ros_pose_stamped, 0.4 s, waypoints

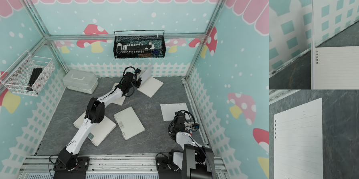R 264 -404 51, 62 -44 -64, -72 -1 -69, 45. L 610 -119 129, 76 -57 -33, -61 -79 -5, 2. Camera -130 -79 882, 64 1 -77, 0 -100 -1
right_pose: {position: {x: 0.2639, y: -0.4045, z: 0.0512}, orientation: {x: -0.581, y: 0.695, z: -0.409, w: 0.107}}
right_gripper: {position: 0.0448}
left_pose: {position: {x: 0.6103, y: -0.1193, z: 0.1293}, orientation: {x: 0.765, y: -0.279, z: 0.556, w: 0.169}}
left_gripper: {position: 0.0019}

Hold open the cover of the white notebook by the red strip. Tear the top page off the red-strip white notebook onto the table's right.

right_pose: {position: {x: 0.2626, y: -0.4062, z: 0.0502}, orientation: {x: -0.580, y: 0.697, z: -0.409, w: 0.102}}
right_gripper: {position: 0.0450}
left_pose: {position: {x: 0.6061, y: -0.1248, z: 0.1254}, orientation: {x: 0.764, y: -0.278, z: 0.552, w: 0.184}}
left_gripper: {position: 0.0000}
